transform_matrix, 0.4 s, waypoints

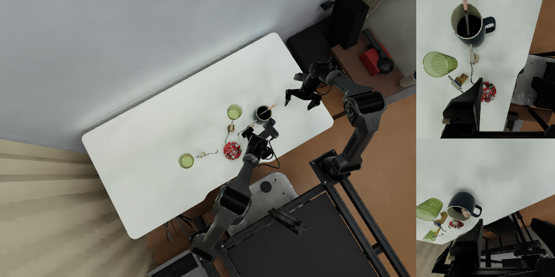R 297 -350 151, -28 25 -93, -65 -76 -1, 99. L 242 -102 141, 4 -25 -97, -99 -17 1, 95. Camera 225 162 1258, 13 -7 -99, -50 -87 0
right matrix: 0.701 -0.655 -0.281 0.297 -0.604 -0.756 0.253 -0.350 -0.379 -0.008 -0.925 0.151; gripper: 0.099
left matrix: 0.162 -0.986 0.036 0.242 -0.955 -0.166 -0.247 -0.102 0.250 0.006 -0.968 0.141; gripper: 0.095

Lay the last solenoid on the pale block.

right matrix: 0.701 -0.655 -0.281 0.297 -0.604 -0.756 0.254 -0.350 -0.379 -0.008 -0.926 0.152; gripper: 0.100
left matrix: 0.121 -0.992 0.035 0.211 -0.959 -0.126 -0.254 -0.091 0.256 -0.003 -0.967 0.147; gripper: 0.099
